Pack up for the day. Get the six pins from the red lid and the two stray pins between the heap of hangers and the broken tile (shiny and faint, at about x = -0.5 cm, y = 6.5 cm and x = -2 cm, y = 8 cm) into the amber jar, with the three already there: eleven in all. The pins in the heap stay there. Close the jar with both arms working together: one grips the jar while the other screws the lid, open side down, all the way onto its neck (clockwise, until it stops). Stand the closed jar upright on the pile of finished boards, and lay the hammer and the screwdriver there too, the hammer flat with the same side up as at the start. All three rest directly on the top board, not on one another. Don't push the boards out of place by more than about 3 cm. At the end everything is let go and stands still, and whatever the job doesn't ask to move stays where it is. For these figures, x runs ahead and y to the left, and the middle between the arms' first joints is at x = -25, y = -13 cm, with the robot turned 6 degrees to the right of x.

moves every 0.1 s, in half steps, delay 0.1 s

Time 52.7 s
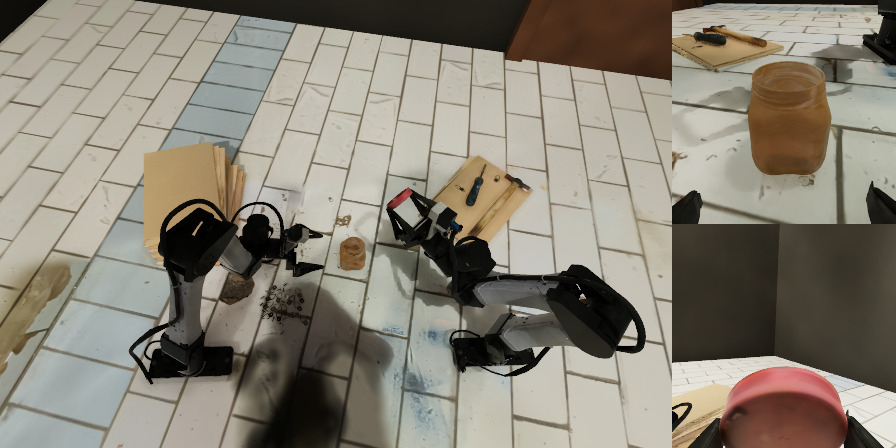C559 R537674367436463567574496568063 L493737366598518502503499400091

hold
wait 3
L506502500
L514502501
L530506500
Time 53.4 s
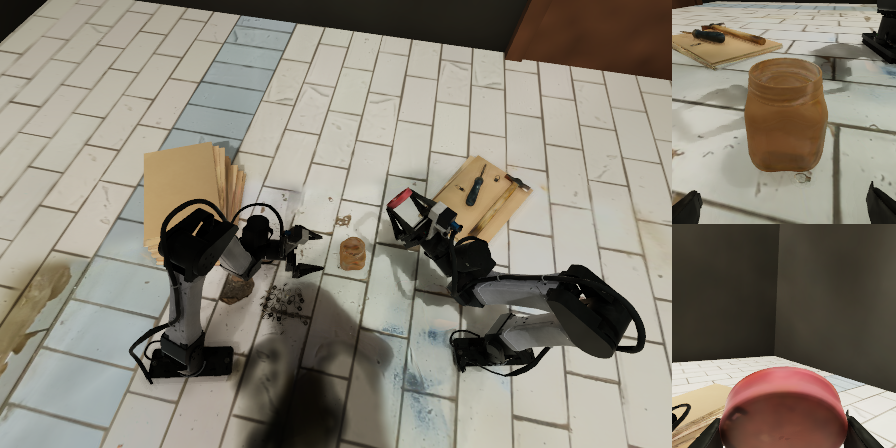C559 R537674367436463567574496568063 L494738365598518502502499400091

L544512502
L554514507498496500500
L557506517498494498500
L555502521498494498500
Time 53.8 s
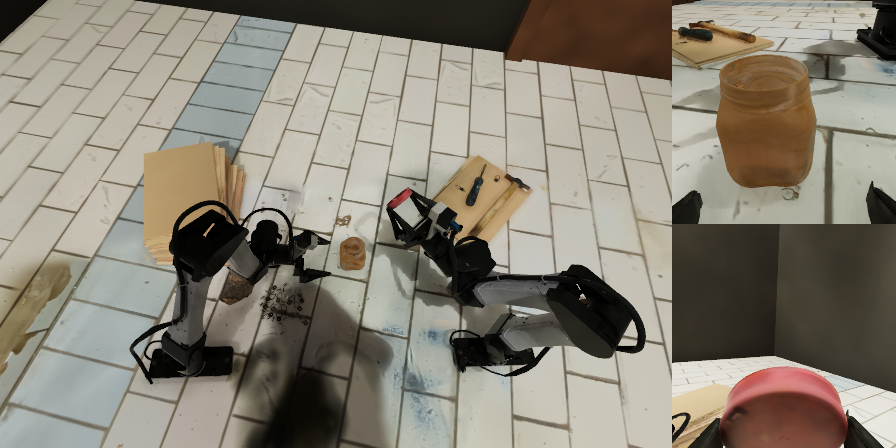C559 R537674367436463567574496568063 L499740362598519500500499400091

L553502523498494498500
L549502523498494498500
L547502520500494498500
L537498520500494498500
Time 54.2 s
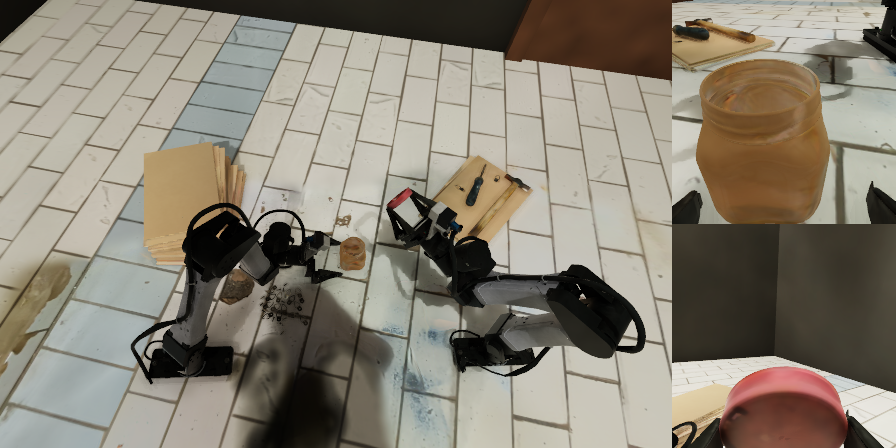C559 R537674367436463567574496568063 L507742362598519501501498400091

L529496520
L519494519
L513494519
L511492517
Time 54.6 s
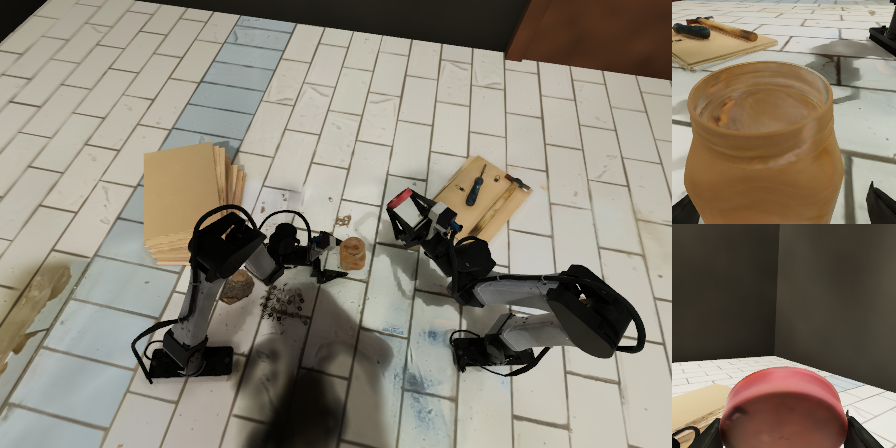C559 R537674367436463567574496568063 L510743363598520502503498400091

L511492515
L511492515
L511490515
L507492510500500496460
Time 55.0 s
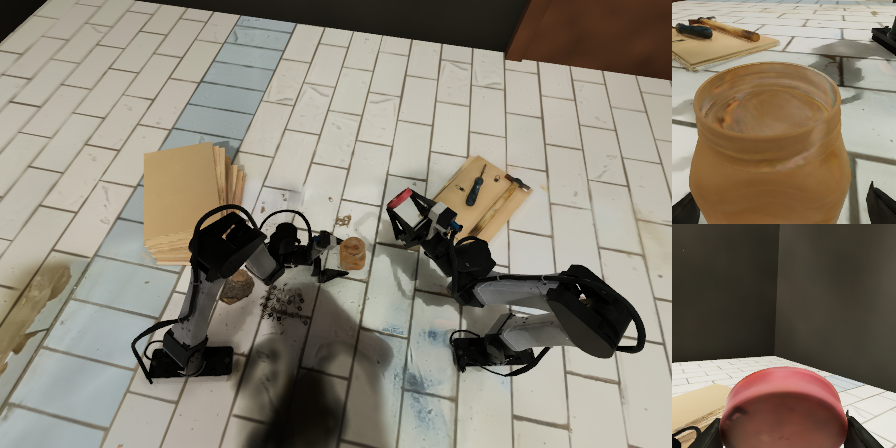C559 R537674367436463567574496568063 L511743364598519503503498400091

L506496506500500498460
L502500502498500500460
L500500500500500500460
L500500500500500500460
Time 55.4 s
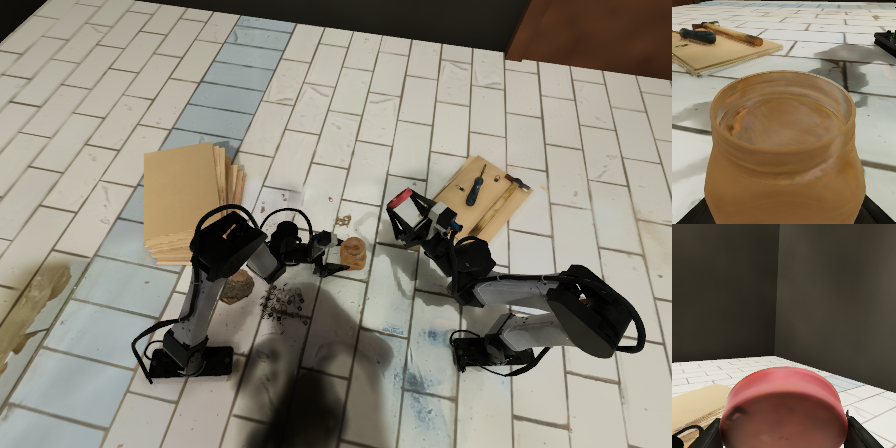C559 R537674367436463567574496568063 L511742365598518503504498400070

L500500500500500500460
L500494500
L500490500
L512476505500496500490
L521460511500492500490
L553448529500482498490
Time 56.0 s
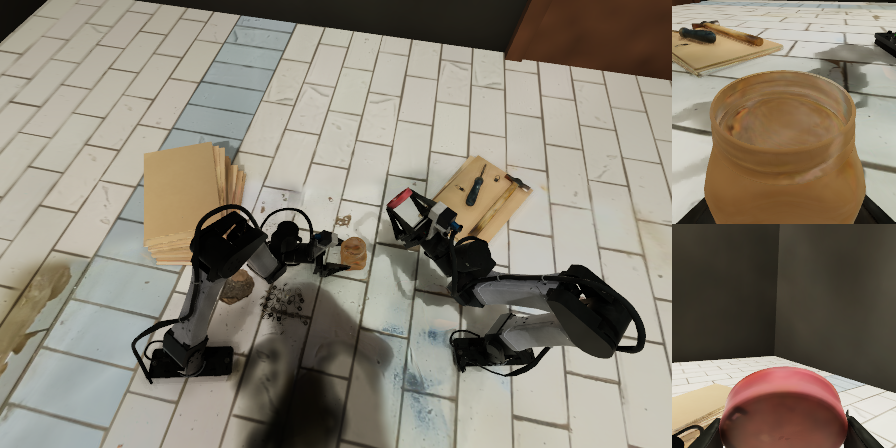C559 R537674367436463567574496568063 L513742365598519504504497400070

L576436544502472496490
L603440563504462496490
L614452578504456496490
L602478577504456496490
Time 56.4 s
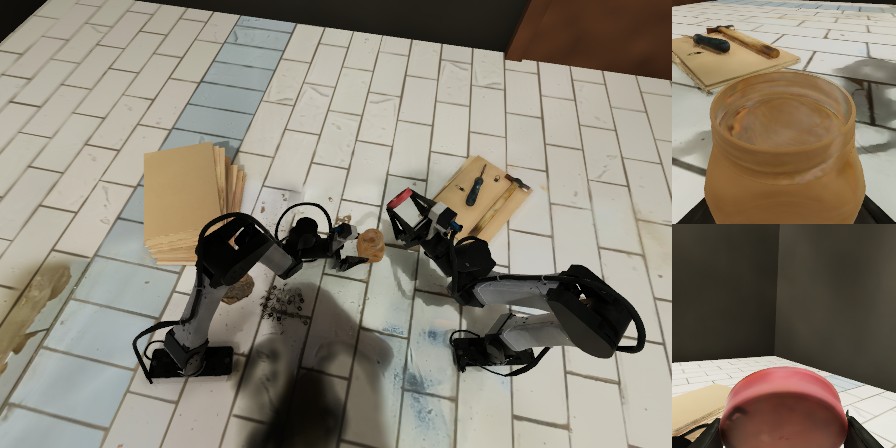C559 R537674367436463567574496568063 L530734371597518515516499401070

L579518570498456500490
L541546552496466504490
L520544539496474504490
L505528526498482502490
